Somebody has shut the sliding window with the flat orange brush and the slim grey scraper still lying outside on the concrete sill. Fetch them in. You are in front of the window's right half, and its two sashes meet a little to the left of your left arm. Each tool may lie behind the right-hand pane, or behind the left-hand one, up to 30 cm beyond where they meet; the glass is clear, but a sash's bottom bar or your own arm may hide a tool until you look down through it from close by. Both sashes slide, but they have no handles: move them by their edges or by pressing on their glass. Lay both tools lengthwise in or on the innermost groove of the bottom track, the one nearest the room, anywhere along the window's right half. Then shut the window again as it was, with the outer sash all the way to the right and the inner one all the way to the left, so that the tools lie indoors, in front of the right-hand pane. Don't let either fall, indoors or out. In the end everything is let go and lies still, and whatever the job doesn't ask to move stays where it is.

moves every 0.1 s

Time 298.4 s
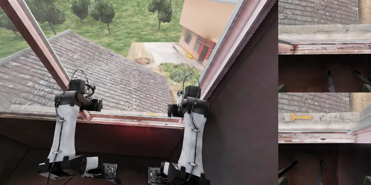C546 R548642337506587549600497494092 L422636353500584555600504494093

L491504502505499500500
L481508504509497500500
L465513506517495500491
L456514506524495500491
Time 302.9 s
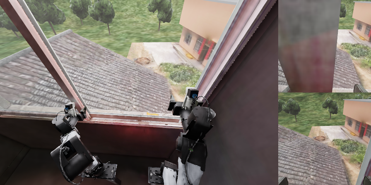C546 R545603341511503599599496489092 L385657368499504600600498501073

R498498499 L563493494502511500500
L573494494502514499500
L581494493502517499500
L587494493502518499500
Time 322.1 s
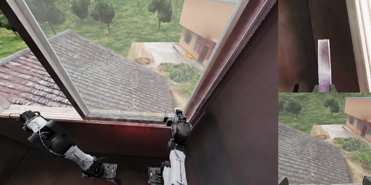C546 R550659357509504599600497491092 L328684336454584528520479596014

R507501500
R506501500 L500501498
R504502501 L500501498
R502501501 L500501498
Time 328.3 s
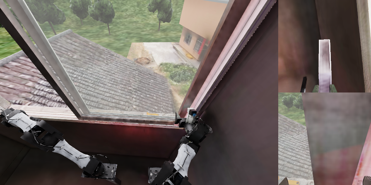C546 R566657353499507600600497501092 L307684336465591520520487597014

R495500507499499501500
R492500504499498501500
R486500502500496501500
R480501501499494501500
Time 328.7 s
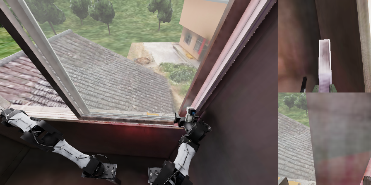C546 R564657355497508600600497503092 L307684336465591520520487597014

R473502500499493501500
R468501500500491501500
R461503500500492501500
R449504501500490501500
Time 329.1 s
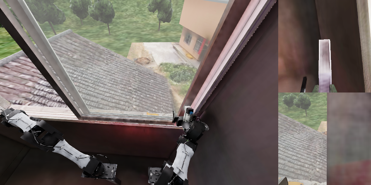C546 R562656355499508600600497502093 L307684336465591520520487597014

R434504501500488501500
R420504501500484501500
R408505501501480502500
R401505502501479502500
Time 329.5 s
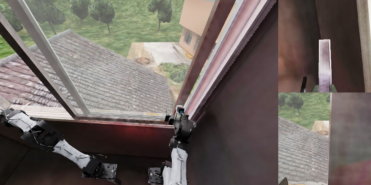C546 R549656357507509599600496494093 L307684336465591520520487597014

R396505502500479502500
R394505502500479502500
R392505501500479502500
R392506500500479501500
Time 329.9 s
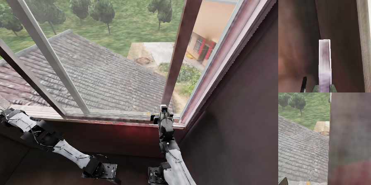C546 R525656358504508600600496497093 L307684336465591520520487597014

R394504499500480501500
R396503499499482501500
R398502499499483502500
R400502499499484502500
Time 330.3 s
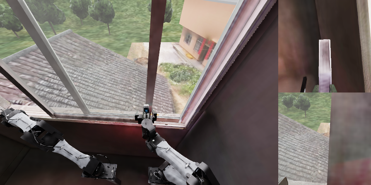C546 R502656360500506600600495501093 L307684336465591520520487597014

R400502498498484502500
R399504498498484501500
R398504497498483502500
R396504496498482502500
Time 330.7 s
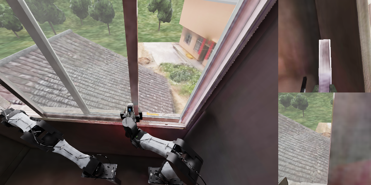C546 R480657362502507600600493498093 L307684336465591520520487597014

R393504495498481502500
R391504494498480503500
R389504492498476502500
R387504491498474502500
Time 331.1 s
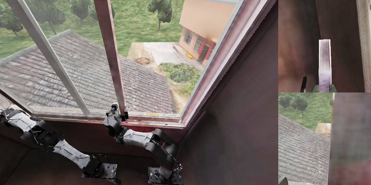C546 R454657365503506600600493498093 L307684336465591520520487597014

R388504489498472502500
R387504488498471502500
R386505487497470501500
R386505486497469501500
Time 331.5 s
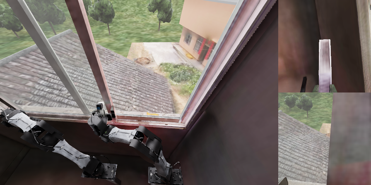C546 R434657366498506600600493502093 L307684336465591520520487597014

R386505483497466502500
R387506481498463502500
R391507479497460501500
R396508478497459500500
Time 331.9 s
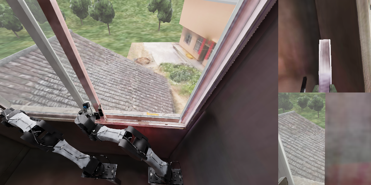C546 R410657367486506599599496515093 L307684336465591520520487597014

R403509476498460499500
R410510475498462498500
R418511475498465497500
R426511475499468497500
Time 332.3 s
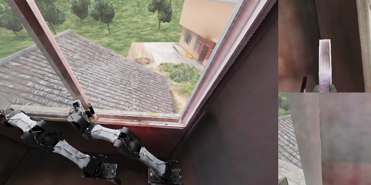C546 R389656366464507593593497537093 L307684336465591520520487597014

R435512475499471498500
R443513476499474497500
R452513476499478497500
R459513477499480497500
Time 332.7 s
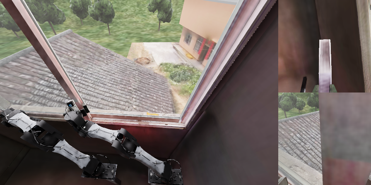C546 R378656365452506587587498549093 L307684336465591520520487597014

R471514480499485497500
R481514483499488496500
R484514483499490496500
R485514483499491496500
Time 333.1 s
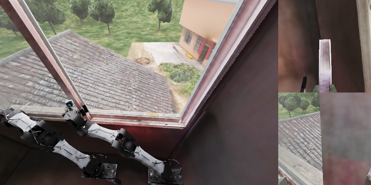C546 R377656365449506586586498552093 L307684336465591520520487597014

R485514483499491496500
R485515483499491496500
R485515483499491496500
R485515483499491496500
R485514483498491496500
R486513484498492497500
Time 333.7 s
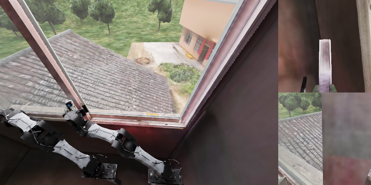C546 R376657365448506585585496552093 L307684336465591520520487597014

R486512484498492498500
R487511486498493498500
R488509486498494499500
R489509487498494499500
R489509487498494499500
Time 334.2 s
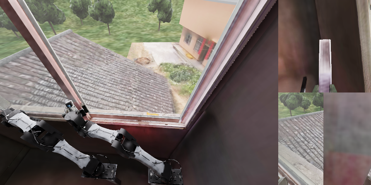C546 R376657365447507585585495553093 L307684336465591520520487597014

R489509487498494499500
R489508487498494499500
R489508487498494499500
R489508487498494499500
R489508487498494499500
R489508487498494499500
R489508487498494499500
R489508487498494499500
R501508487498498500500
R514507486498501500500
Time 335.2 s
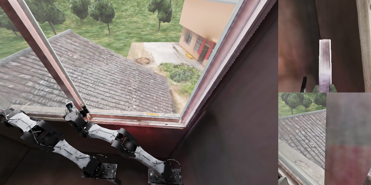C546 R376659364446508584584495554093 L307684336465591520520487597014

R526503483498506500500
R539487486500513503500
R558465499503518507500
R575450513505521510500
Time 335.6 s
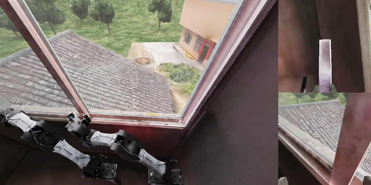C546 R380673351441517579579490561093 L307684336465591520520487597014

R593448520505524510500 L512500501501499499490
R603454522505525509500 L523500503501498498490
R611462526504527507500 L546501507503496497490
R612467527504527506500 L561498512504495498490
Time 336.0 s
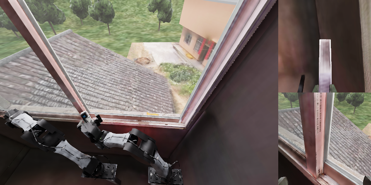C546 R407666349447514584584492554093 L314686336465592521518485597014

R612469524505527507500 L574497517505494498490
R611470521505527507500 L577499518506493498490
R611472520505526506500 L578505514506492498490
R610472519505526506500 L577509510505491497490
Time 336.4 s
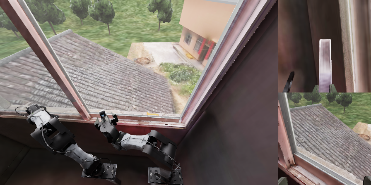C546 R435663351457512589589492544093 L339685345464589527516477596014

R610473517505526505500 L578510505505490497490
R608475514505525505500 L576508503506490497490
R607476512505524504500 L576507500506489497490
R607480511505523503500 L575508499507489498490
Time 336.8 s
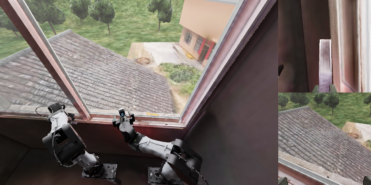C546 R465660353469509595595495531093 L366685349464588533511469594014

R605481509505522503500 L574510500506489498490
R603483507505521502500 L573511500506488497490
R601484505505520502500 L569514507505488497490
R600485503505519501500 L565516511505488498490
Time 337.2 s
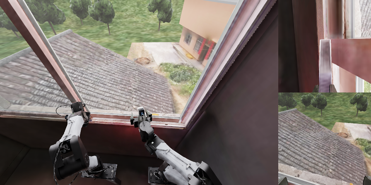C546 R495658355482507598598496518093 L392686354465585539509461592014

R598486501504518501500 L553519516504489498490
R596485500504517501500 L543520516503490499490
R593485498504516501500 L528520514501491500490
R590487497504514500500 L519521510499492500490
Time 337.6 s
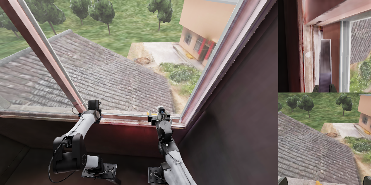C546 R522656357496506600600498504093 L407689362466584543505456590014

R578489496504512499500 L507515504499493501490
R568491496503509499500 L501509500499495502490
R553491497503508499500 L498505498499496502490
R545490498503508498500 L498505498499498502490
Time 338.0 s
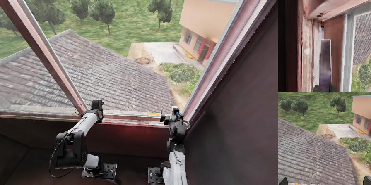C546 R544656356502505600600499498093 L410691363464584541501456590014

R533490504502508498500 L499506498
R530488510503509498500 L499506498
R527485513504511497500 L499506497
R529481514505513497500 L499506497
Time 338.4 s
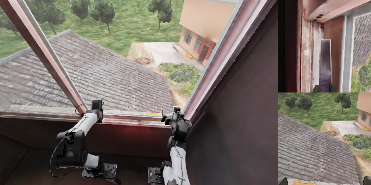C546 R545660359497508600600501503093 L409691364463583541501456590014

R529479513506514496500 L500505497
R529479512506514496500 L500504497
R528482511505514497500 L500504497
R528482511505514497500 L500504497
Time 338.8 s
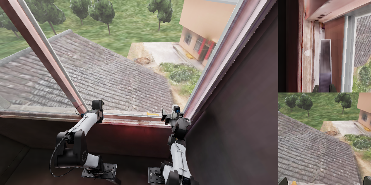C546 R545662363497508600600501503093 L409692363462583541501456590014

R528481510506514496500 L500503498
R528480509506515496500
R528479508506515496500
R528478508506514496500
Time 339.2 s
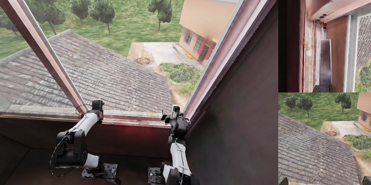C546 R546662363497508600600501503092 L409692363462583540501457590014

R527478508506514497500
R527477508506514497500
R527477508506514497500
R528477508506514496500
R527477508506514497500
R527478508506514497500
R527477508506514497500
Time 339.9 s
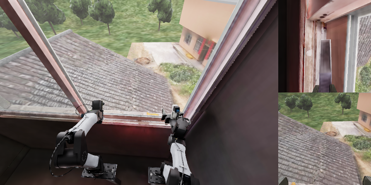C546 R546662363497507600600501503092 L409692363462583540501457590014

R527477508506514496500
R528477508506514496500
R528477508506514496500
R527478508505514497500
R500500500500500500500
hold
R502497497
R507495498500504500500
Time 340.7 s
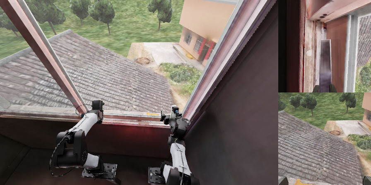C546 R542664362491509599600502509092 L409692363462583540501457590014

R511493499501506499500
R517490500503509498500
R520489500503511498500
R521490500503512498500
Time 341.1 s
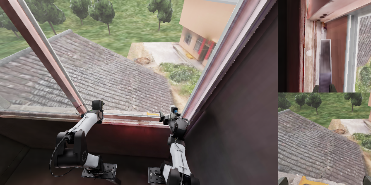C546 R540664362487510599599503513092 L409692363462583540501457590014

R522489500503512498500
R521490501502512498500
R519492501502511498500
R516493502501509498500
